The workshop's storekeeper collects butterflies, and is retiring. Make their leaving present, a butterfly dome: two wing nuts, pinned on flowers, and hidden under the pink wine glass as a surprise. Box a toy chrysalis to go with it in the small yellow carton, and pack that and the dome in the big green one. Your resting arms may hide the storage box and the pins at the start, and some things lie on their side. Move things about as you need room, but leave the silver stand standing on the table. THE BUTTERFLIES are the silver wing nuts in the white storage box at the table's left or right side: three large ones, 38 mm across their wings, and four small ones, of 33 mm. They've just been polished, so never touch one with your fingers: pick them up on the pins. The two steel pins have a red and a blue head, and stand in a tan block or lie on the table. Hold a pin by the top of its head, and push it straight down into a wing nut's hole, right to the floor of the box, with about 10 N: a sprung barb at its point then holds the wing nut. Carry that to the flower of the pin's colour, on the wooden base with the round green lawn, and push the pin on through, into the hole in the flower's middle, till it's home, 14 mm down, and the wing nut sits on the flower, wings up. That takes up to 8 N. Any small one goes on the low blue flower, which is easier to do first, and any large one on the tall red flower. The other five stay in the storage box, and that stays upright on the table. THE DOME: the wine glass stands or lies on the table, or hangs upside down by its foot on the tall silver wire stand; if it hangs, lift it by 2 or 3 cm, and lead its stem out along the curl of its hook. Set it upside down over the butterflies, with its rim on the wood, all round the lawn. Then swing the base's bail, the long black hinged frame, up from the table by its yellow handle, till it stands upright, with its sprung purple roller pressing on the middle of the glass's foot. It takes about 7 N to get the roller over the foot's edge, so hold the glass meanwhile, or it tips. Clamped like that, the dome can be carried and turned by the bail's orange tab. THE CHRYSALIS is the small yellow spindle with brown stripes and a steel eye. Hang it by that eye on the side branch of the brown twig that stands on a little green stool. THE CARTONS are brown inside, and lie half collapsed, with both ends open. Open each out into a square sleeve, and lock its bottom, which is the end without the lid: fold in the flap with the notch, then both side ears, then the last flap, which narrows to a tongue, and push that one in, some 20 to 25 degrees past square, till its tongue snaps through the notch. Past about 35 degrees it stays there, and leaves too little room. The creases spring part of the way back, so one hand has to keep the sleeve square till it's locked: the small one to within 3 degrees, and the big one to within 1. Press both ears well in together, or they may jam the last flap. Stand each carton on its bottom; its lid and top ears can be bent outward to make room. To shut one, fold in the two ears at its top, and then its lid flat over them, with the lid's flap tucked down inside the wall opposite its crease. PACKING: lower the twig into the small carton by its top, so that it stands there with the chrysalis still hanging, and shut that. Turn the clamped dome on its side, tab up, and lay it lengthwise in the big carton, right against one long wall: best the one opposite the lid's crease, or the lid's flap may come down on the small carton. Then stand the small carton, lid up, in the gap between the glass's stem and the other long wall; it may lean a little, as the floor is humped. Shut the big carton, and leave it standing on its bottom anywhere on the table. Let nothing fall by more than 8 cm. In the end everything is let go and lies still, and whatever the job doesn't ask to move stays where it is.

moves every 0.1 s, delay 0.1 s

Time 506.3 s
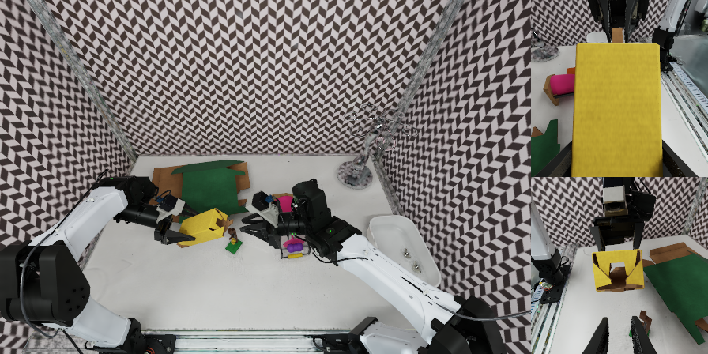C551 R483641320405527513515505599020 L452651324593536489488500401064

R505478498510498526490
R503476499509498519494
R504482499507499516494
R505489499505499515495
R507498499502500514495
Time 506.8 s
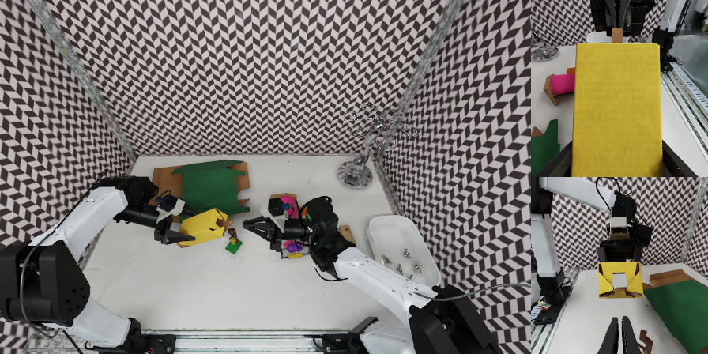C551 R485639320401501512512500599000 L452651324593536489488500401064

R508501500502500514500
R508496500503501513500
R506491499503500510500
R505488499503500507505
R504490499502501504500
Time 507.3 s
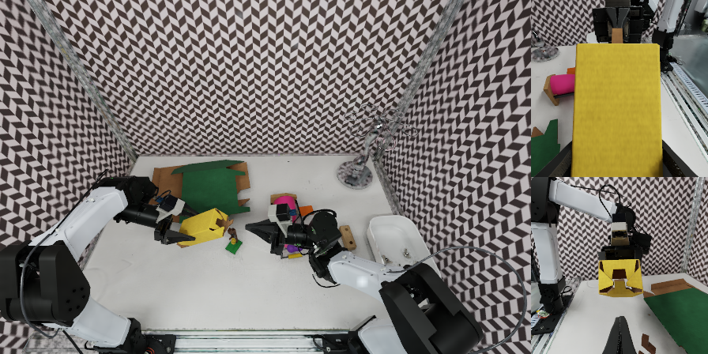C551 R486641320401490511511501599000 L452651324593536489488500401064

R504496500
R504499501
R503499501
R503499501
R503499501
R503499501
R503499501
R503499501
R503499501
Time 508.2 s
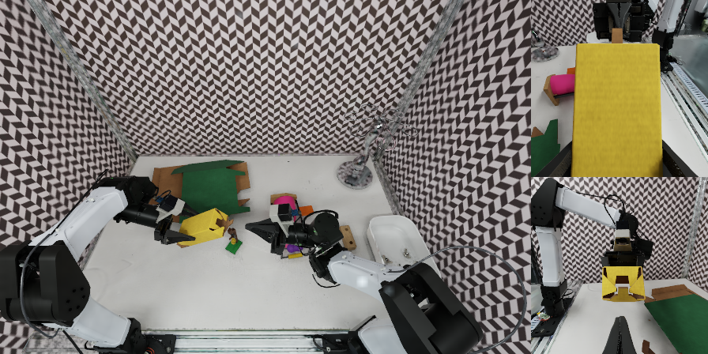C551 R486640319401488510510500599000 L452651324593536489488500401064

R503499501
R503499501
R503498502
R502498502
R501498502
hold
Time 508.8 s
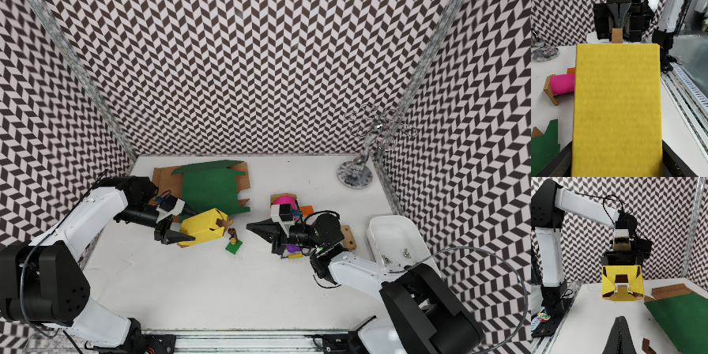C551 R487640319401488511511501599000 L452651324593536489488500401064

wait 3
R487497501
R476496501501500500500
R475496502
R474498505
R478502509
R477503508
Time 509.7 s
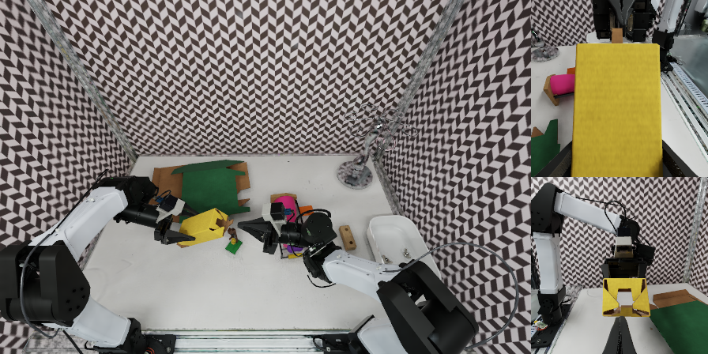C551 R480637319402486511511500599000 L452651324593536489488500401064

R480503507
R483504506
R484504505
R485504504
R484503504
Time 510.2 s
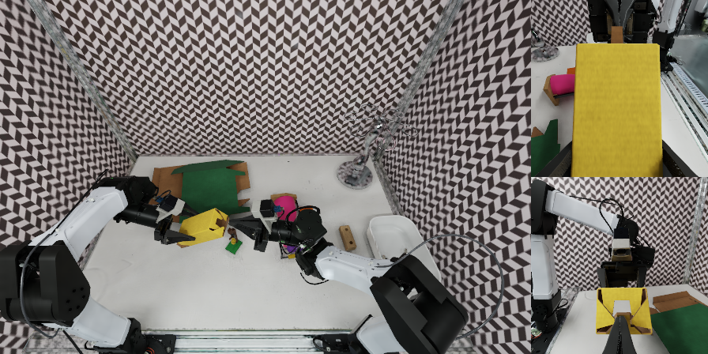C551 R475636320402486512512500599000 L452651324593536489488500401064

R485503504
R485503504
R488504503
R490504503
R492504502
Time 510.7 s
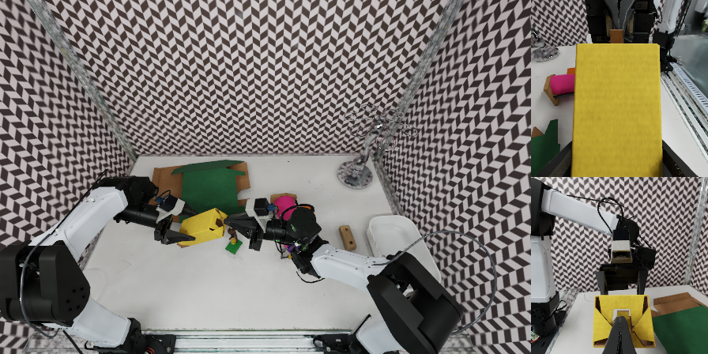C551 R472636321402486512512500599000 L452651324593536489488500401064

R492504502
R492504502
R492504502
R493504502
R493504502
R494504502
R495505502
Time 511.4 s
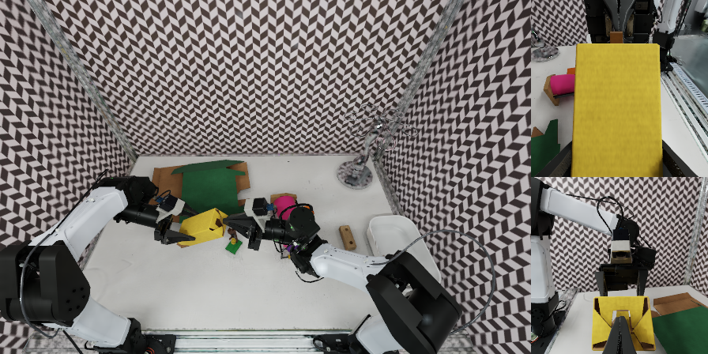C551 R472636321402487512512500599000 L452651324593536489488500401064

R495504501
R495504501
R495504501
R495504501
R495504501
R496504501
R498504501
R499504501
R500503501
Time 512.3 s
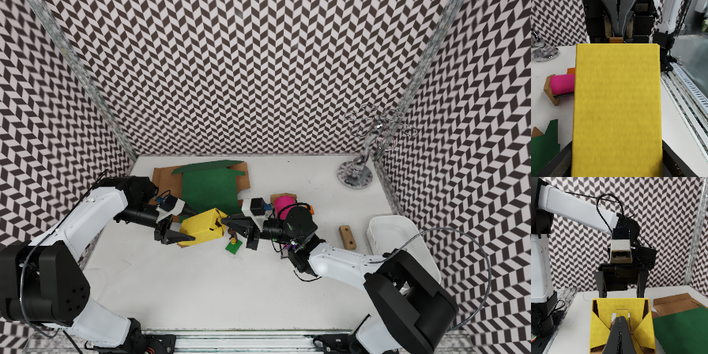C551 R471636321401487512512499599000 L452651324593536489488500401064

R500503500
R500502500
R500502500
R500502500
R500502500
R500502500
R496503500
R492503500
R493503500
R496502500
R497505499499499499500 L502497500500500498500
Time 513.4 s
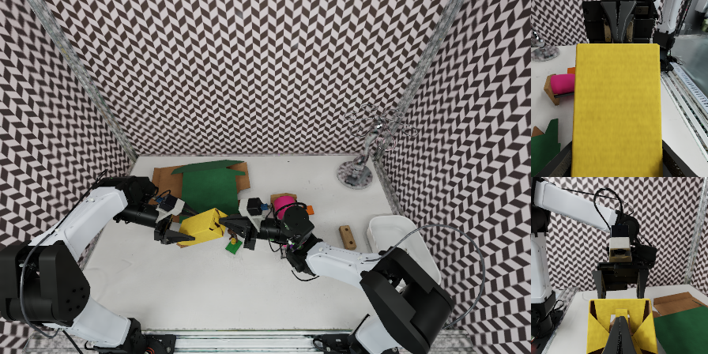C551 R469637322401488512512500599000 L452651324593536489488500401064

R495509499497498498500 L504495499
R494513498496498497500 L505492499500500496500
R492517497495498496500 L506490498500500495500
R492521496494498495500 L507488498500500493500
R491523496494498495500 L508486498500500493500
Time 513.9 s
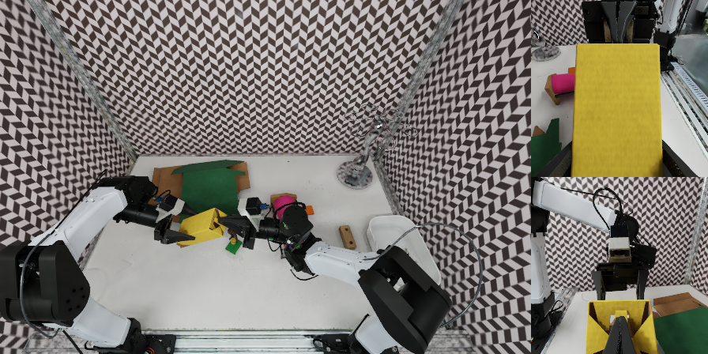C551 R468637322401488512512500599000 L452651325593536489489500401064

R492524496493497494500 L509485498500500492500
R493524496493497494500 L509483498500500491500
R494523496493497494500 L510481498500499490500
R494526495493497493500 L510479498500499489500
R495527495493497493500 L510479498500499489500
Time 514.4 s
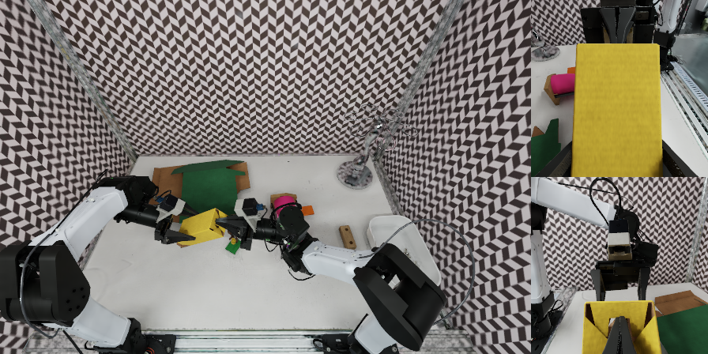C551 R466639322401489512512501599000 L452651325593536489488500401064

R495526495493497493500 L510479497500499489500
R495526494492497493500 L510479497500499489500
R495526494492496493500 L510479497500499489500
R495526494492496493500 L510479497500500489500
R495526494492496493500 L510479497500500489500
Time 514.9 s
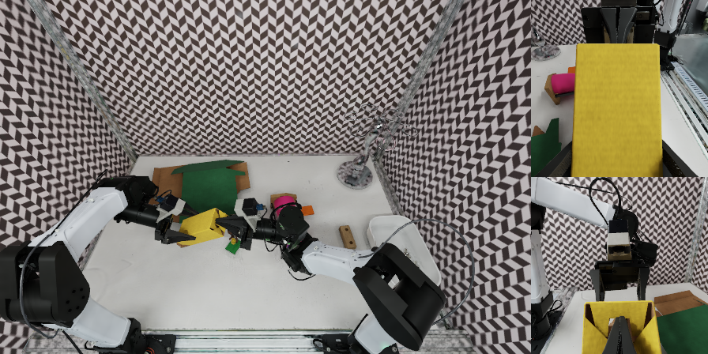C551 R466639322401489512512501599000 L452651325593536489489500401064

R495526494492497493500 L510479497500500489500
R495526494492497493500 L510479497500500489500
R497523496493497494500 L507484498500500492500
R499519497494498495500 L504490499500499494500
R502512497496498497500 L501495499500500497500
R506504498498499499500 L499500499500500500500
R513499498500499500500
R520495497501499501500
R532495494
R542493492
R543492489
R540491487501497502500
R530492485501496502500
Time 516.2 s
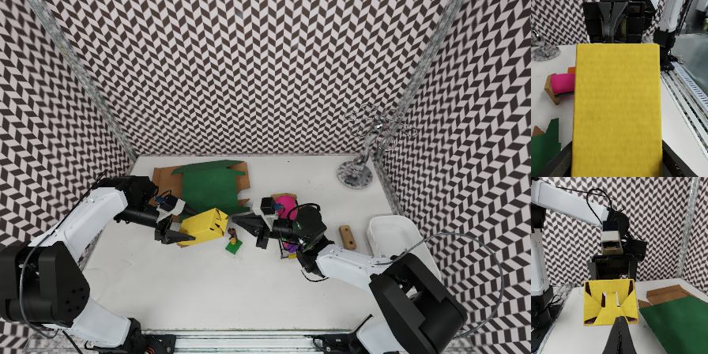C551 R480638324402489516516501599000 L452651324593536489488500401064

R523493486501495501500
R514492487501495502500
R509494489501496502500
R506496490501497501500
R506495491501498501500
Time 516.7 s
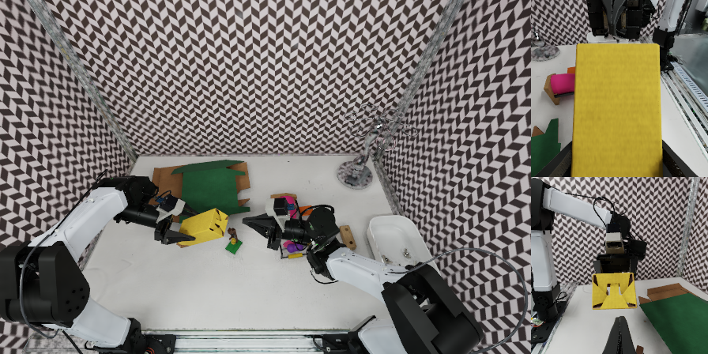C551 R484638322402490514514501599000 L452651324593536489488500401064

R506494492502498502500
R506495492501498502500
R505496493
R505496493
R505495493
R505496493
R505495493
R505495493
R505496493
R505495493
R505495493
R505495493
R505495493
R505495493
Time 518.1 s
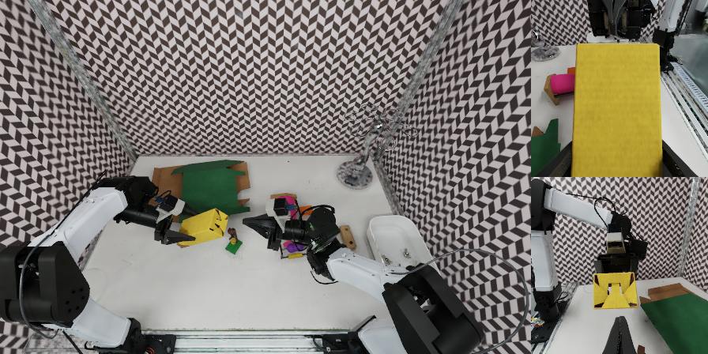C551 R484638322401489513513502599000 L452651324593536489488500401064

R505495494
R504495495
R503496497
R501498499
R501499500
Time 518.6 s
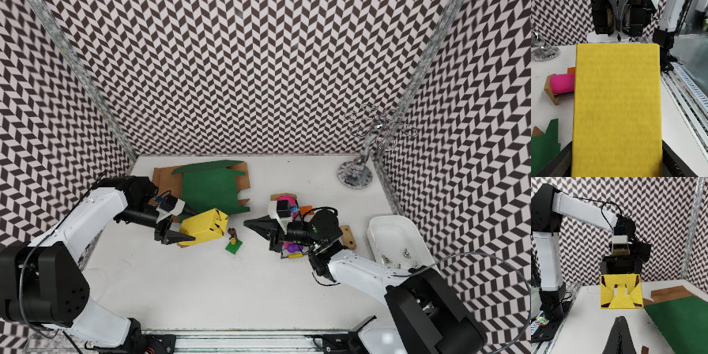C551 R485637320401488511511501599000 L452651324593536489488500401064

hold
R501499499 L496498497493496501500
R501499498 L492496494487493502500
R501499499 L486493489475486504500
R500499499 L481491486465480506500
L480493481457476507500
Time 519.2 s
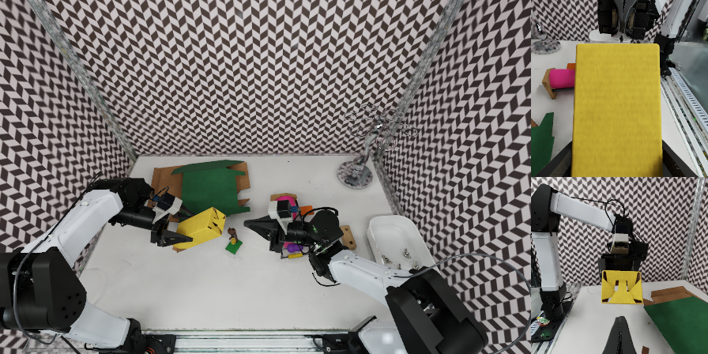C551 R485636319401488511511500599000 L449648322593536493499484401064

L481496478453475507500
L483501475451474507500
L485506473450474508500
L488510472449475508500
L491512472449475508500
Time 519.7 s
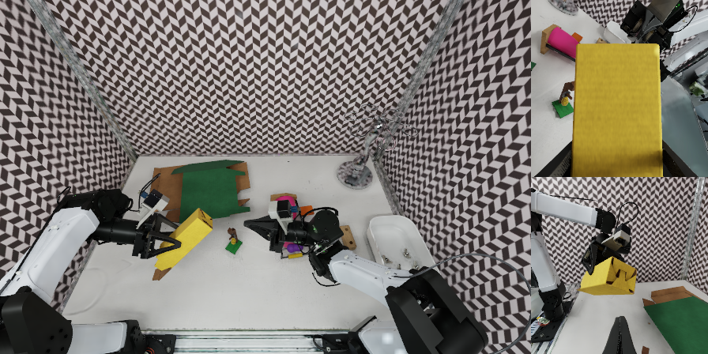C551 R485636319401488511511500599000 L444645312592539503529437428064

L495516472448477507500
L498519472447478507500
L501523473446481508500
L504525474445483509500
L507527476445487511500
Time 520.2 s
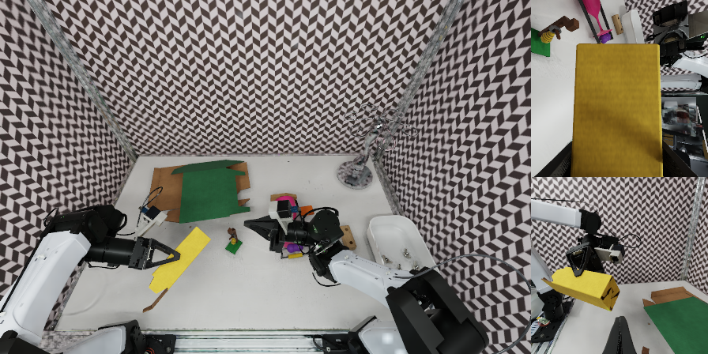C551 R485636319401488511511500599000 L445648302590544500543412479064

L508528477445489513500
L509530480447492516500
L510532482447494518500
R497503492502494494514 L512536485448496522500
R493504483504489488508 L514538487450497524500
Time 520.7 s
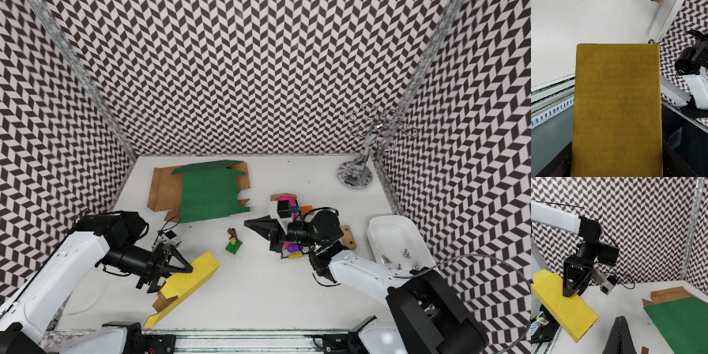C551 R485636320401488512512501599001 L451656292585547476553424538064

R487507468509479478515 L518543490454498529500
R482508457512471471509 L521547492456499533500
R479516447512465464520 L522550497462499535500
R481531441510462458514 L521552501467499536500
R483539434509459453512 L513546507481498527500
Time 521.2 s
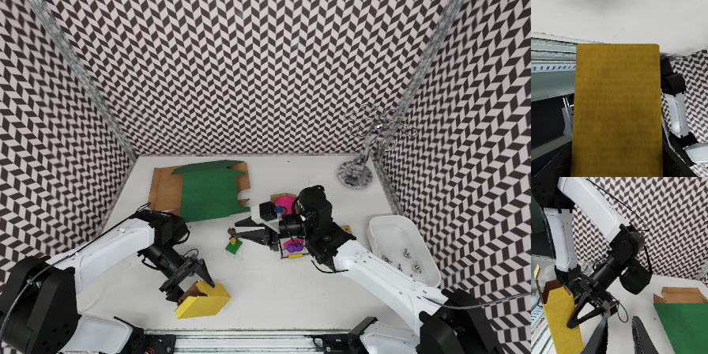C551 R479633311401514491489485598030 L461672285565547441573484567064

R484541427510455448505 L506539510492498517500
R489539424510455448500 L499529509499498510500
R495536424511455449500 L496524506500499508500
R504533432509461455500 L495521503500500507500
R512530443506467461500 L495518503500501507500
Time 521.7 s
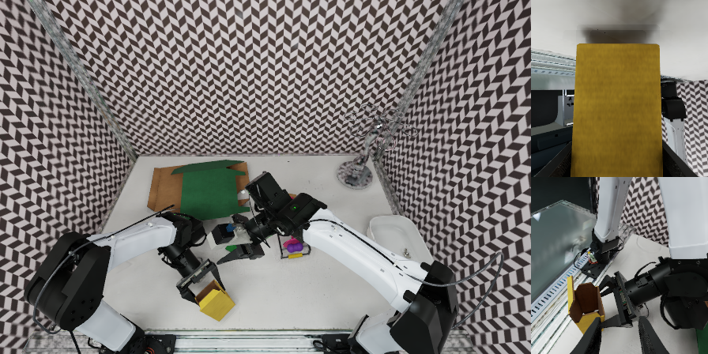C551 R467639294425555463447486584035 L464680286562549439572495569064

R521526462501479472500 L495516502500501507500
R523520480498490482500 L494514502499501507500
R518512491497496489500 L494513501499501507500
R509506494497497494500 L494512500499501507500
R505503495496497497500 L494512500499501506500
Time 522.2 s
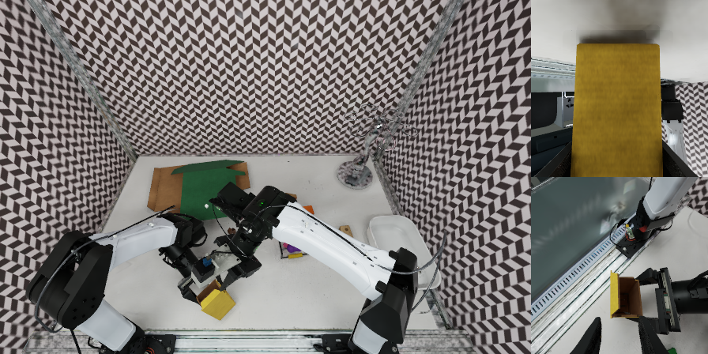C551 R471645286447572455432496573035 L464681287562550440572495569064

R502502496496498498500 L494512500499501506500
R501501496496498499500 L494511500499501506500
R500501496496498499500 L494511500499501506500
R500501497496498499500 L494511500499501506500
R500501497496498499500 L494511500499501506500
R500501497496499499500 L494511500499502506500
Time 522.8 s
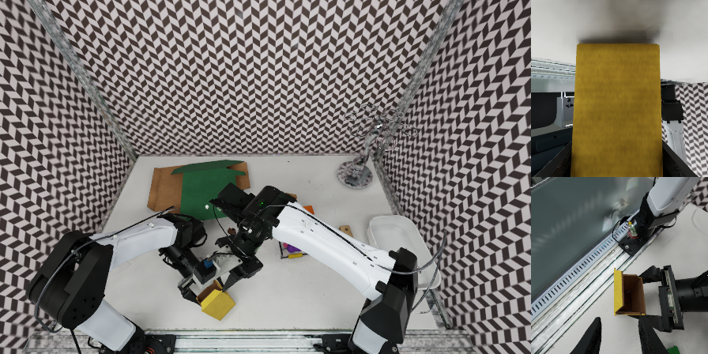C551 R472645285448572454431496573035 L464682287562550440572495569064

R500501497496499499500 L494510500499502506500
R499501497496499499500 L495509501499501506500
R499501497496499499500 L495508501499501505500
R499500497496499499500 L495508501499501505500
R499500497496499499500 L495507501499501505500
R499500497496499499500 L495508501499501505500
R499500497496499499500 L495508501500501505500
R499500496496499499500 L495508501500501505500
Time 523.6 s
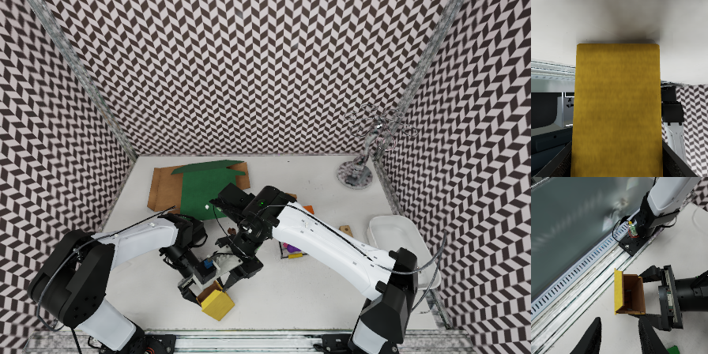C551 R472645285448572455431496573035 L464682287561551439572496569064

R499500497496499499500 L495508501499501505500
R499501497496499500500 L495508501500501505500
R499500497496499500500 L495508501500501505500
R499499497497499501500 L495508501500501505500
R499499497497499501500 L495508501500501505500
R499499497497499501500 L495508501500501505500
R495503493496499498500 L498503500500501502500
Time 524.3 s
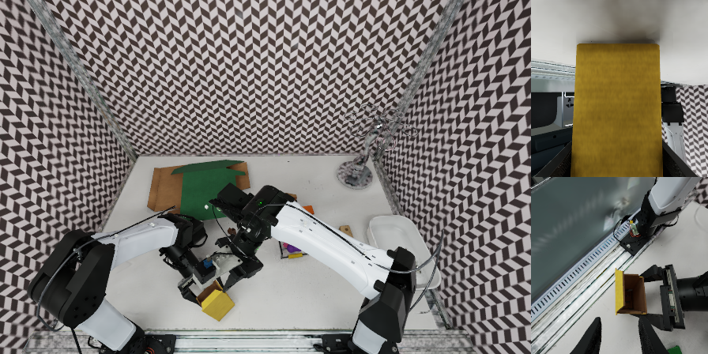C551 R472646285449573454431498573035 L464682287561551439572497569064

R491508488495499496500 L500499500500500499500
R488511486494500494500
R487513483494500493500
R486512485495501493495
R485512487496502492495
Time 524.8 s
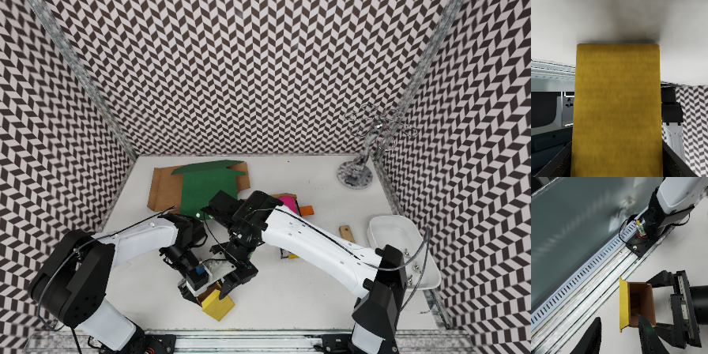C551 R469650281454573449430506571034 L464682287561551439572497569064

R489508492497502494500
R493505497498502497500
R497502500499502498495
R497501501500502499495
R497501500500501499490
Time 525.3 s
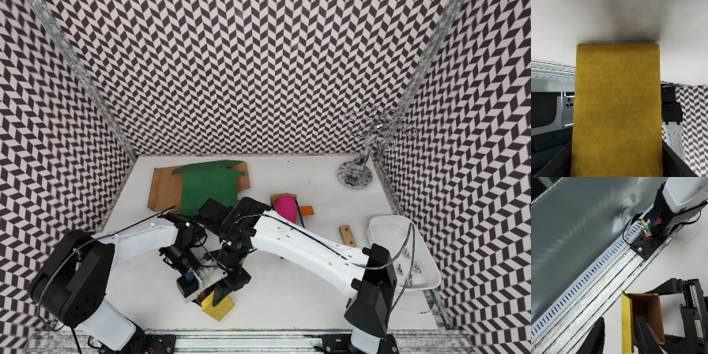C551 R467651279457574448431511572028 L464682287561550439572497569064

R497501500500501499490
R497501500500501500490
R498501500500501500491
R498501500500501499492
R498501500500500499494
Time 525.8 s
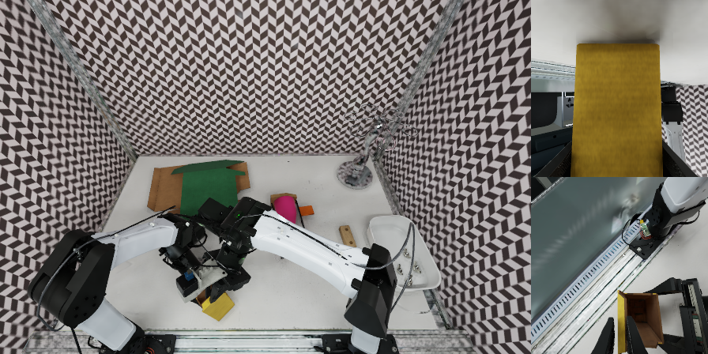C551 R467651279457574448431510572010 L464682287561550439572496569064

R499501499
hold
R499502499
R499502499
R499502499
R507506492493501493500
R515510484487501487500
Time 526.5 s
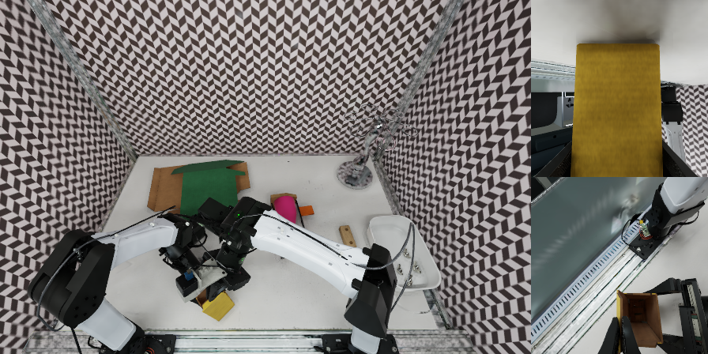C551 R466651279457574448431510572004 L464682287561550439572496569064

R520519480482502482500
R522526479479502479500
R520530481478502479500
R517532485479502479500
R513528490484502483500
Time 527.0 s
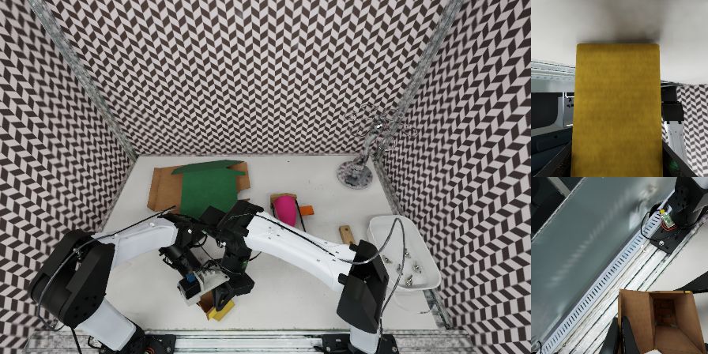C551 R472657273469568434437537568004 L463682286561550439572496569064

R509523495490501489500
R503512500496501496522
R501504501498501500522
R501503500499501500513
R501503499
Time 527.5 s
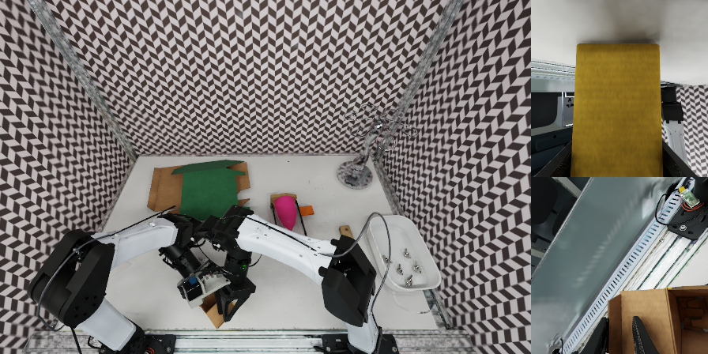C551 R474662272476566429441548565024 L463682287561551439572497569064

R501503499
R502502500
R499489502510504506500
R497475503521507513500
R495462506532509519500
R492451509538511523500
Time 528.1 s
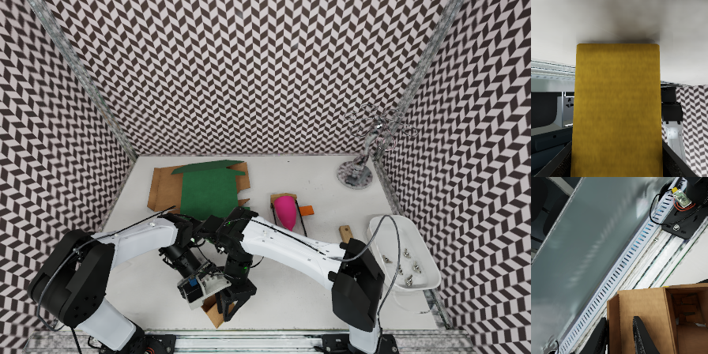C551 R474658272468574440440533573025 L463682287561551439572497569064

R489463513531520515500
R487482517522530506500
R485500521512540497500
R484505522507546494500
R484502523505549495500
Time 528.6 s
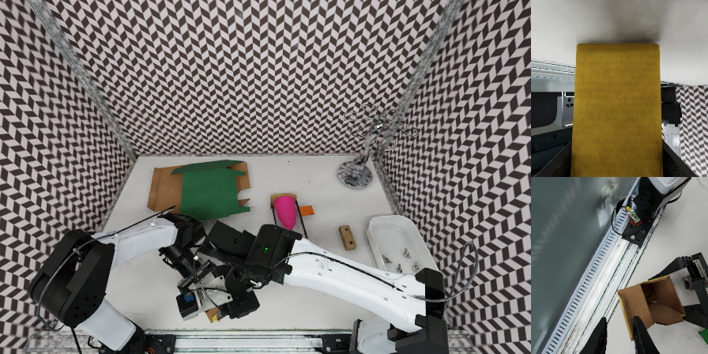C551 R471650273452584475463506593025 L463682287561551439572497569064

R486497523504551496500
R487496523504552497500
R488495523504552497500
R486495524504552498496
R486498524504553497500
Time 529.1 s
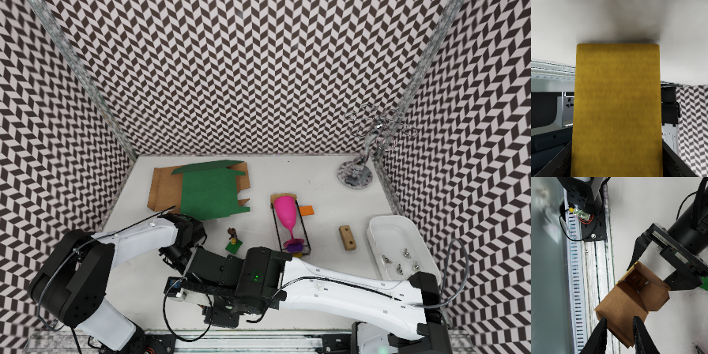C551 R466651277456589505518503598024 L463682287561551439572497569064

R491502522504553495500
R495503521504553494500
R500511520504542495500
R503519521503532496500
R507529518502520497500
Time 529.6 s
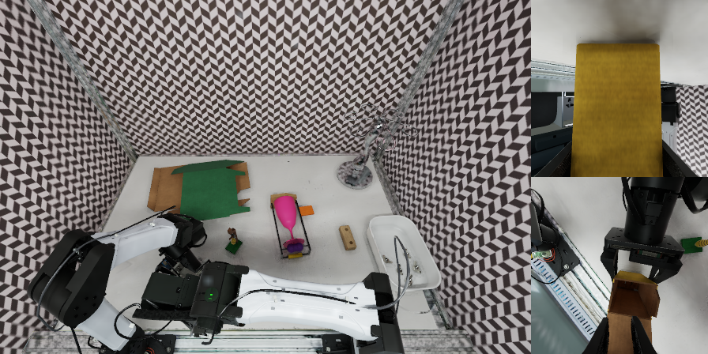C551 R461655282473593526564498576022 L463682287561551439572497569064

R505535515501513498500
R502528511502507499516
R497512511503505502516
R493500509503504504509
R495499509503503504500
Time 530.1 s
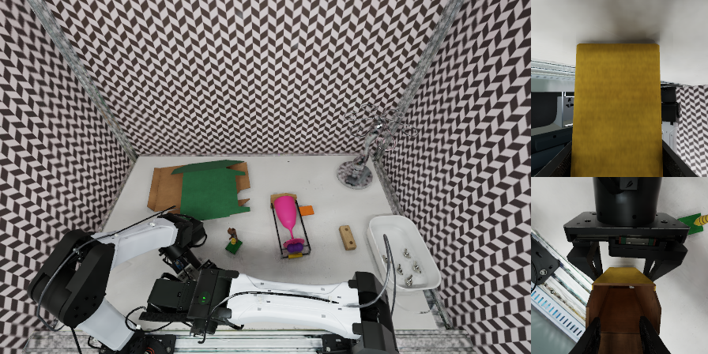C551 R463664283479594527570496571037 L463682287561551439572497569064

R497499509503503503500
R497499509503503502500
R498500508503503502519
R498500508503503502519
R498500508503502502510
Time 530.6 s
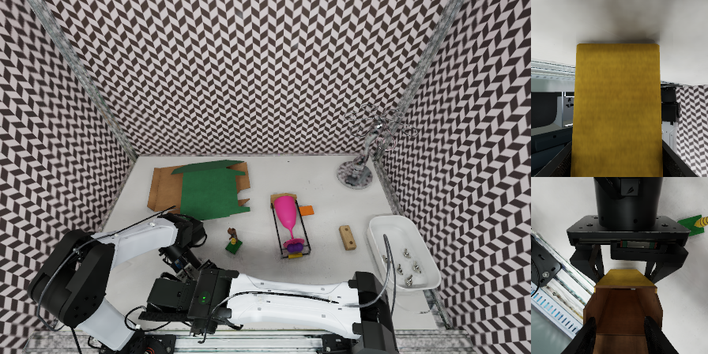C551 R463664283478594527571496571050 L463682287561551439572497569064

R498500508503502502500
R498500508503502502500
R498500508503502502500
R498500508503502502500
R498500508503502502500
R499500507503502501500
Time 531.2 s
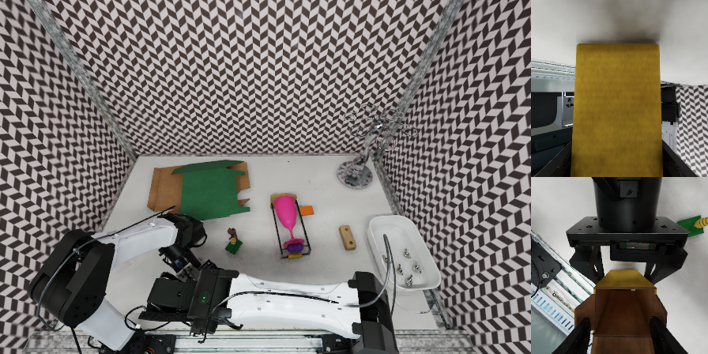C551 R463664284478593528571496570055 L463682287561551439572496569064

R500499505
R500498504
R501499503
R501499502
R501499502
R501499502
R501499502
R501499502
R501499502
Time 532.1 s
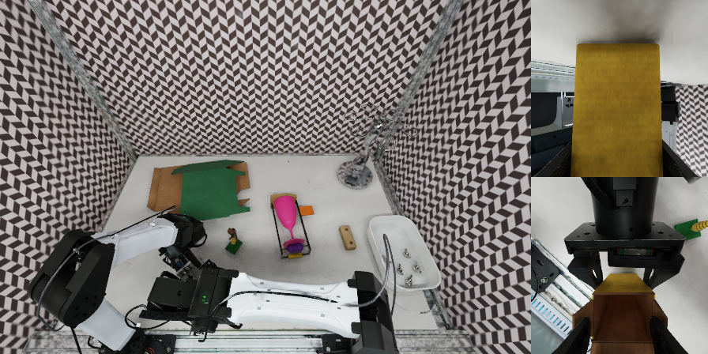C551 R462664285477593530572495570055 L464682287561550439572496569064

hold
hold
hold
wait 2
R500492500
R499483501
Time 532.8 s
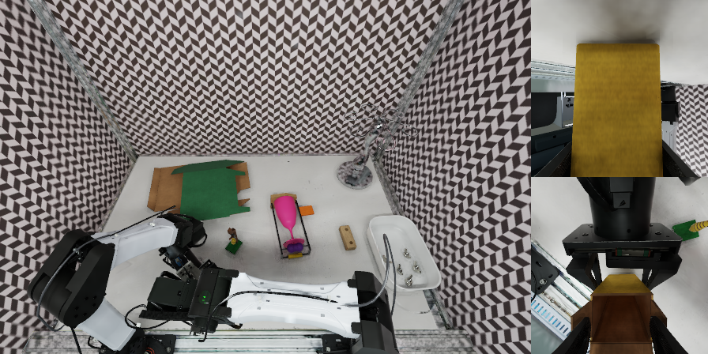C551 R463664285478593530572495569055 L464682287561550439572496569064

R498469502500500501495
R499460502499500500495
R504455511499498499490
R510454520498496497492
R517466534497494495494
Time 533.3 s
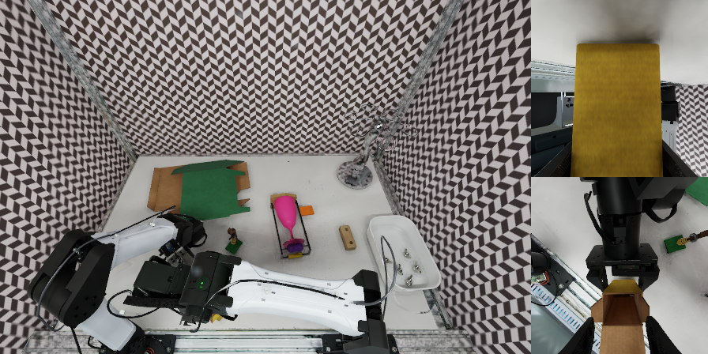C551 R460645290472590532574498567044 L464682287561550439572496569064

R519479542496492494500
R519499545495489493500
R515511545495487494500
R510522543495486496500 L500500500
R504528542495486498500 L499500501
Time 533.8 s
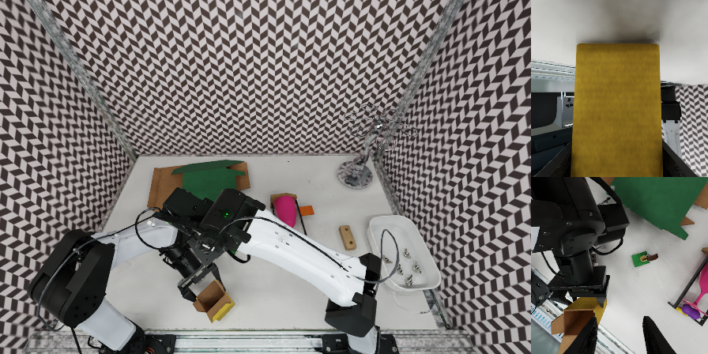C551 R469640313477592531573496568042 L464682287561550439572496569064

R499538538495486500500 L499500501500500500514
R494543536496486503500 L500500501500500500508
R490545527497486504500
R486540521498487506500
R482528513500489508500
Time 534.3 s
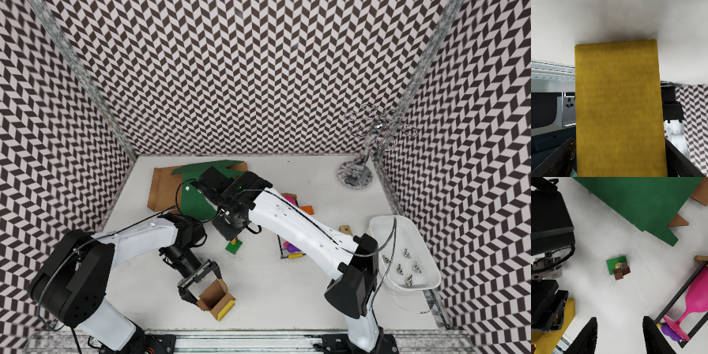C551 R476658329481595524569496573042 L464682287561550439572496569073

R482520508500490508500 L501500500
R483510502500492507500 L501500500498501500500
R485502500500493506500 L502500500497501500500
R487500498500494505500 L503500500496501500500
R490501496499495504500 L504498502497501499500
